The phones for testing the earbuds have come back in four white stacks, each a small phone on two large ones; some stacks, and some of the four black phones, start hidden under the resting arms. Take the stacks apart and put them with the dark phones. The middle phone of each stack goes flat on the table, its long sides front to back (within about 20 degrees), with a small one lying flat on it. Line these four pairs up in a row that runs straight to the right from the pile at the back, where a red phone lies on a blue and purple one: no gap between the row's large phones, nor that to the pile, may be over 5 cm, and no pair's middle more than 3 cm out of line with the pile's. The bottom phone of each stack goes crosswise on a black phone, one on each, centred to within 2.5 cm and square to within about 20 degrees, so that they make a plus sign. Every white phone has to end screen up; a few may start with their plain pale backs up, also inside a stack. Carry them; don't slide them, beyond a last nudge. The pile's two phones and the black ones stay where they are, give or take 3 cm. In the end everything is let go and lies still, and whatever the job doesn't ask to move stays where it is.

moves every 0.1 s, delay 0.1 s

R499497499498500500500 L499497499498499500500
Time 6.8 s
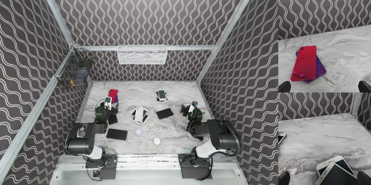C552 R605704376516530594598504482090 L453696379519526595597506479091

R499495498497499501500 L499495497497499501500
R499492496495499501500 L498493496495498501500
R499490497494498501500 L498490496494498501500
R497494495489497501500 L496494493489496502500
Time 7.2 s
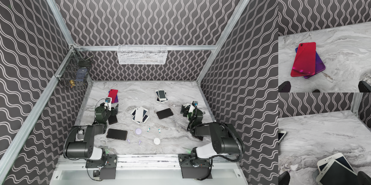C552 R605704374514534593598504483090 L452697377519530593598505479091

R497499491485497502500 L495498490485496503500
R498500488483497502500 L496499487483495503500
R499500486481497502500 L496500485481495503500
R499500485480497502500 L496502484479495503500
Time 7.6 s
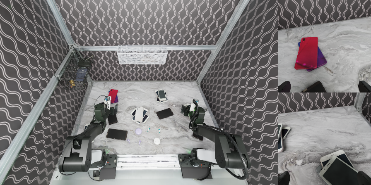C552 R604700372511543589599504486090 L451694374515541590598504482091

R498499484479497501500 L496502483478495503500
R498500482477496501500 L496502481477495503500
R498501480476496501500 L496502478477494503500
R498497478476496502500 L495499476476493502500
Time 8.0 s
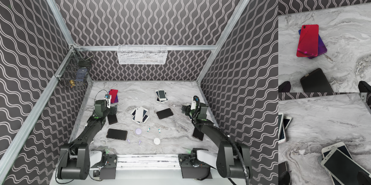C552 R603698369507558581599504489090 L451693371510558581599504484091

R497494476476495502500 L495495475476493502500
R497490474475495501500 L495493473476492501500
R497489472475495501500 L495493471475492501500
R497491470472494501500 L495497469472492501500
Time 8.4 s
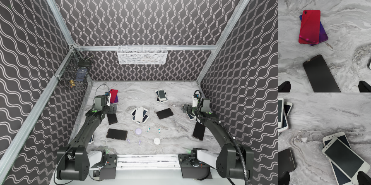C552 R602693366504573568600503492090 L450689366506573568599503489091

R497495468470494501500 L495500467470491501500
R497495469469494500500 L495499468469491500500
R496493469469494500500 L495497468470491500500
R497493474472494500500 L495497473473492500500
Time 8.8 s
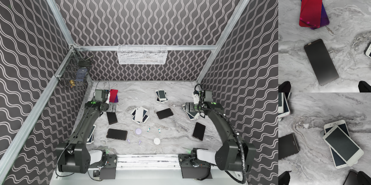C552 R602688362501587549600501496090 L450686361502587549600501494091

R497494477475494499500 L495497477476493500500
R497499479480495499500 L496501480480494500500
R497502482484496500500 L496503483484495500500
R498503484488498500500 L497503484489496500500
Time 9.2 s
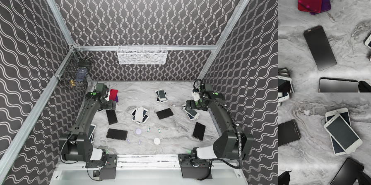C552 R602685359499595532600501500090 L450684359501595532600499498091

R498502488492498500500 L497502487492496500500
R498500490494498499500 L497500491495497500500
R498499492496498499500 L497499493496497500500
R499499494496499499500 L497499495497497500500
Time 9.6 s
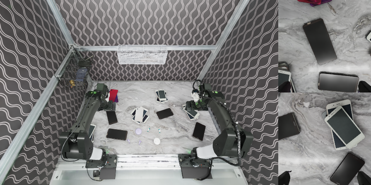C552 R601686357499596526600501501090 L449685356501596527600499499091

R500499495497499499500 L498499496497498501500
R501500497 L499500497
R500501498 L499501498
hold
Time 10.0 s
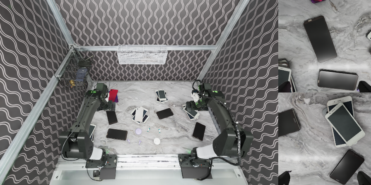C552 R601685356499597524600501502090 L449684355500597525600499502091

hold
hold
hold
hold
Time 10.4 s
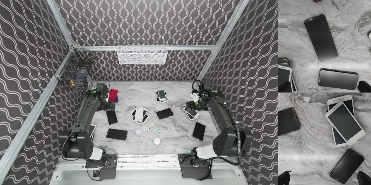C552 R601685356499597523600500502090 L449684355500597524600500502091

hold
R497500510503500500500 L495499499504501499500
R494501519506500500500 L490499498507502499500
R484505537511499501500 L476509489508506500500
R477507552515498501500 L465518480508509501500
R467512564517497502500 L455530471506511501500
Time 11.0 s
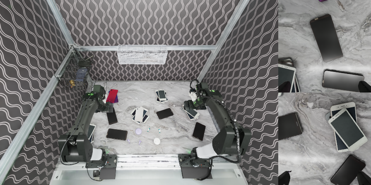C552 R598687361499596527600500506090 L443687352498596527600501503091

R463514570518496502500 L451538469505514502500
R460514571518496503500 L449541468504514502500
R460512572518496503500 L448542468503514502500
R459511572519496503500 L453538468503511501500
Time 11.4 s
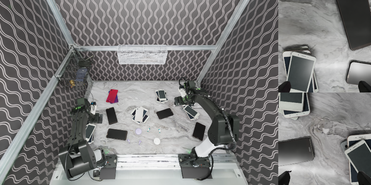C552 R585695378495593536599500515090 L424700338498597525600502503090

R459511572518496504500 L457535468503508500500
R459513569517496504500 L472527476503507498500
R459513568516495504500 L484521484502506497500
R463514560514496504500 L497512495503507498500
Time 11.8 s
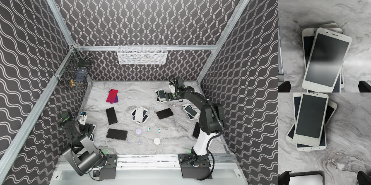C552 R571703397490589545597499523090 L409710325497597523600501506090

R466514553512496504500 L504507500503507498500
R476511538509497503500 L506504502503505498500
R484507527506498503500 L506504502503504498500
R491500517505500503500 L506504502503503497500
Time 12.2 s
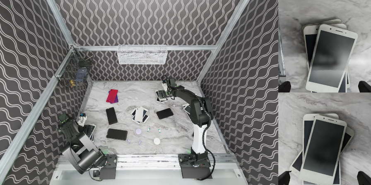C552 R561712409486586549596499528090 L407712324498597523600502502090

R495495512505500503500 L506504501503503497500
R496493509505500503500 L505503501502502498500
R496494508504500502500 L504502501
R496494508504500502500 L502500501
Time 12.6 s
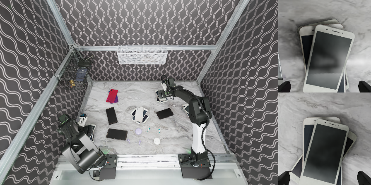C552 R561713411486586550596499528090 L409713325500597525600500500090

R496494508504500502500
R497495507504500502500
R497496505503500502500
R498498502
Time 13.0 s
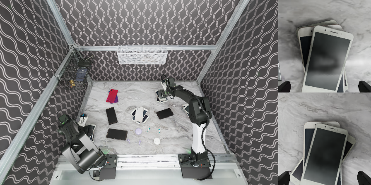C552 R560711413485584552596499528090 L409713325501597525600499499090

hold
hold
R500501498
R500502498
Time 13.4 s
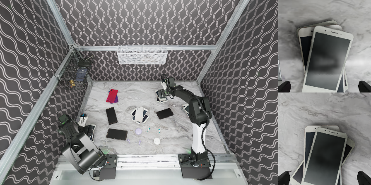C552 R560711414485583554596499528090 L409713325501597526600500499090

R501502498
R501502498
R501502498
R501502498
R501502498
R501501498
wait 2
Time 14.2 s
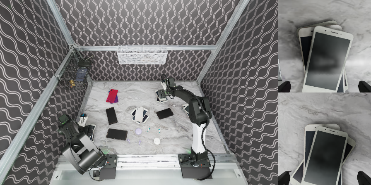C552 R560711413485583553596500528090 L409713325500597526600500499090

hold
R497506505 L500507501
R493513510 L500514502
R493521511 L499520502
R493525511 L497523503
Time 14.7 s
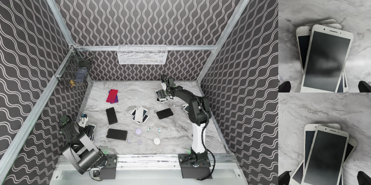C552 R559713414485584553596500528090 L409715324501597525600499499090

R496519509 L496521504
R497513508 L495517505
R499512506 L495513506
R500514504 L495511505
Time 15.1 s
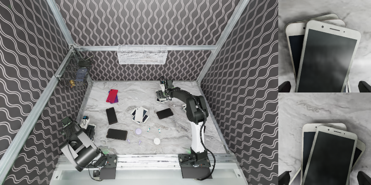C552 R558719415484583553596500528090 L410721324501597525600499499090

R500515503 L496510504
R500514502 L497509503
R501511502 L498506502
R501509502 L498505502
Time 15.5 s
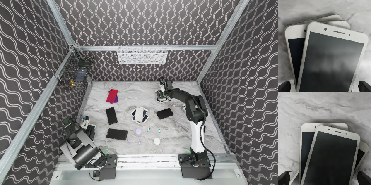C552 R558721415484583553596500528090 L409723325500597526600500499090

R501508502 L499504502
R501508502 L499504501
R501508501 L500504501
R501508501 L500504500
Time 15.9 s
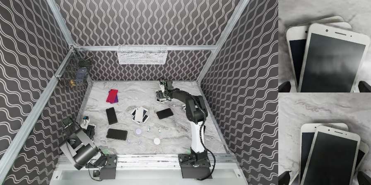C552 R558721416484583554596500528090 L409723325500596526600500499090

R501507501 L500503500
R501504501
hold
R500498501
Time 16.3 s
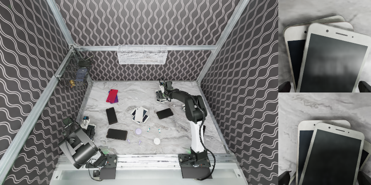C552 R558723415484583553596500528090 L409724325500597526600500499090

R500498501
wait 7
R500498501500500500460 L500500500500500499460
R500499501499500500460 L500500500500500499460
R499499500499500500460 L500499500500500499460
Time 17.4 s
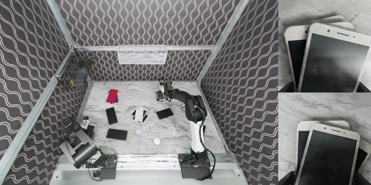C552 R558723416485583553596500528077 L409724325500597525600500500078

R499499500499500500460 L500499500500500499460
R499499500500500500460 L500499500500500499460
R500499501
hold
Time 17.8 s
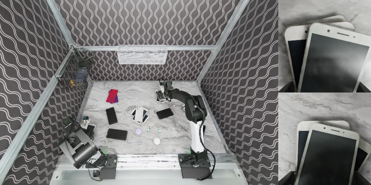C552 R558723416485583553596500528077 L408724325500597525600500500078

R498476508505500501490 L497488506502501502490
R496453516510500503490 L493476510505501504490
R492442515509502503490 L494465509504500503490
R488434514509503503490 L493455510504500503490
R465439510509512503490 L507454532505498504490
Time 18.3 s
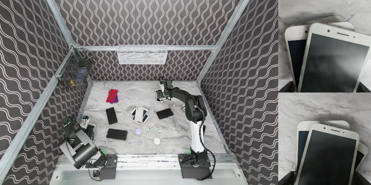C552 R558719417485584553596500528077 L409721325502597524600498500078

R442448505508520504490 L524459551506495503490
R422465500506521504490 L540470566506496501490
R415486497503521503490 L542476572506493501490
R443519495499519501490 L539483572504491501490
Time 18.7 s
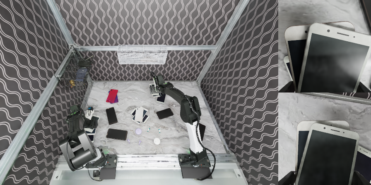C552 R536705419488580559598502518077 L419711340503597526600499494078

R473541495497517498490 L539486574504491502490
R503543495495514495490 L538485577507491502490
R519531502498513495490 L538483580509491502490
R517505508503510497490 L539482582510492502490
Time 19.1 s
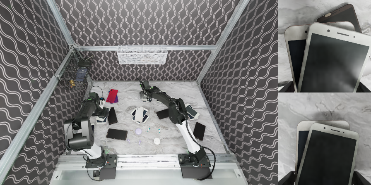C552 R521722412495586551599500510077 L435711361504598521600498493078

R511487511507507500490 L540481583510492502490
R509484511507506500490 L541480580509493502490
R508485510507505500490 L541480576508494501490
R508484511507505500490 L539481571507495501490
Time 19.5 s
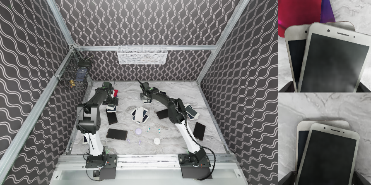C552 R523725412497587549600499507077 L451711386503597524600498494078

R508484511507505500490 L538482567506495501490
R507484510507504500490 L536488561505496501490
R504484508506503500490 L534493556504496501490
R501484505505501501490 L523508540503497502490
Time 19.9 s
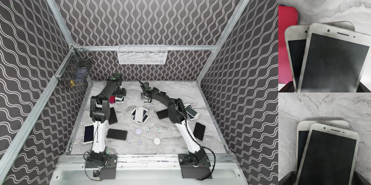C552 R525725414500585552600497504077 L465711408504596527600497495078

R499484503503500501490 L514521526502497502490
R498485502503500502490 L502524506499497503490
R497488503 L497518500499497503490
R497492502 L496501504503497502490
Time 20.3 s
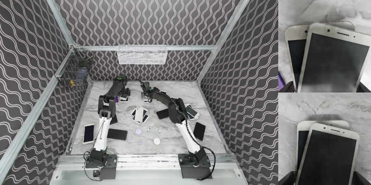C552 R525723414500584554600498503077 L471723413503598521600498495078

R498498501 L497492507505498502490
L498486512507498501490
R499502500 L498485513507498501490
R499502500 L498485513507498501490
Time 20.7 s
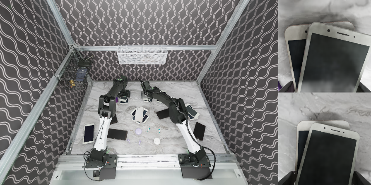C552 R525721415500583555600498503077 L471725411502598518600499496078

R499502500 L499485513507498501490
L499486512507498501490
L500486511507499501490
L500486509506499500490
L500488506504500500490
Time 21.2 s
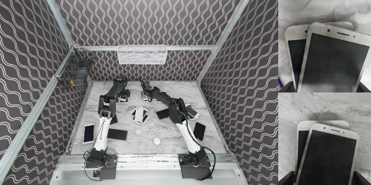C552 R525721415500583555600498503077 L470725413500598521600500497078

L500488503
L501489502
L501489502
L501489502
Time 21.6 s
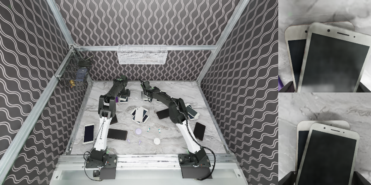C552 R525721415500583555600498503077 L470725414500597522600500498078

L501491501
L500493500
L500497499
L500501498
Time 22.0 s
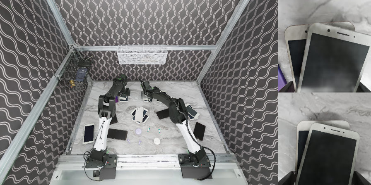C552 R525721415500583555600498503077 L470721415501597525600500497078

L500504497
L500504498
L499503498
L500503498
L500503499
L500503499
L500503499
L500503499
R499506499 L500507499
R499511498 L500512499
R499515498 L500516499
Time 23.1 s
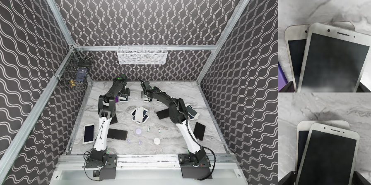C552 R525721415499583556600499503077 L470721414501597524600500497078

R500520497 L500520499
R502523495 L499518500
R503525494497499498490 L500516501
R504528491495499497490 L500517500
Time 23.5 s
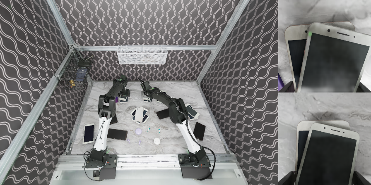C552 R524721416498582558600500503077 L470724414500597524600500497078

R505531489494499497490 L500519497498500500490
R504524492496499497514 L499513498499499500514
R503517495497499498514 L500505502501499500513
R502503496498500498513 L500492500501500500512
